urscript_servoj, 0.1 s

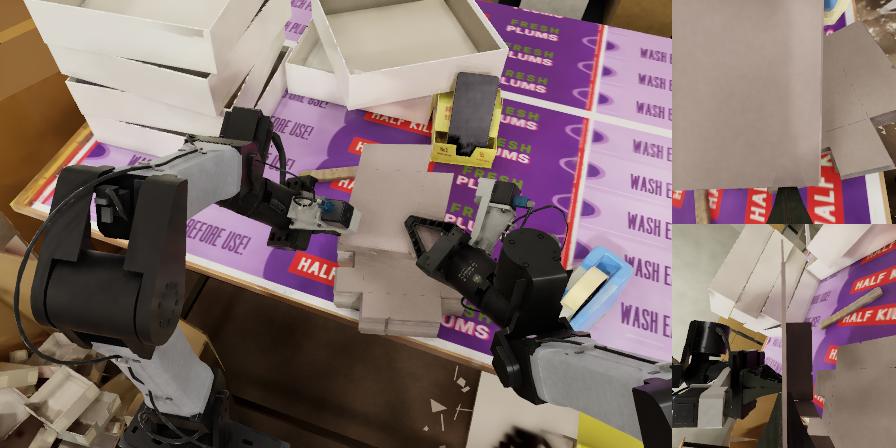R joints 33 88 31 48 -23 51, 316 55 179, 54 83 -15, 41 -42 -81, 1. L joints 11 88 51 -37 48 99, 313 162 112, 32 -70 -64, -92 -6 -39, 0. Camera -118 1 764, 55 21 -81, 35 -94 0
servoj([0.5736, 1.5429, 0.5406, 0.8385, -0.4096, 0.8949]) # right
rq_move(252) # right
servoj([0.1857, 1.5408, 0.8904, -0.6372, 0.8404, 1.7352]) # left
rq_move(255) # left

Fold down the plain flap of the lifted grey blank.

servoj([0.5687, 1.5430, 0.5433, 0.8423, -0.4108, 0.8936]) # right
rq_move(255) # right
servoj([0.2513, 1.5508, 1.0795, -0.9016, 0.8675, 1.8634]) # left
